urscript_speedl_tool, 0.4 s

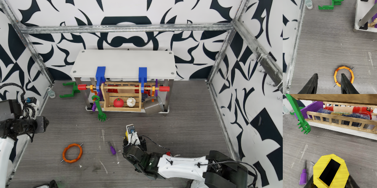R -57 751 351, -31 43 85, 95 3 32, 40. L -449 661 376, -6 82 58, 100 0 10, 40. Camera 889, 0 77 63, 100 1 0

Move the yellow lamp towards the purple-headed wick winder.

speedl(in_tool([0.001, 0.000, 0.000, 0.00, 0.01, -0.01]), a=5) # right
rq_move(255) # right
speedl(in_tool([0.000, 0.000, 0.000, 0.00, 0.00, 0.00]), a=5) # left
rq_move(146) # left
